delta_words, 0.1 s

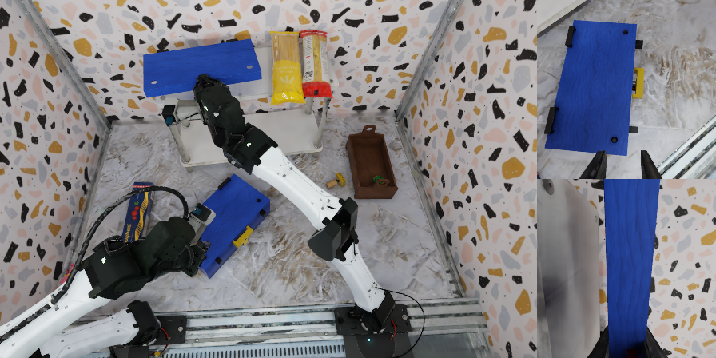R -155 525 603, -35 3 93, -3 -100 3, 23. L -158 722 272, 36 77 53, 83 -1 -55, 29. Camera 949, 0 85 53, 100 0 0

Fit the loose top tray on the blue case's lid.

R right 2 up 10 near 2 tipaway 1 tipleft 1 close 23 L right 0 tipaway 0 open 1
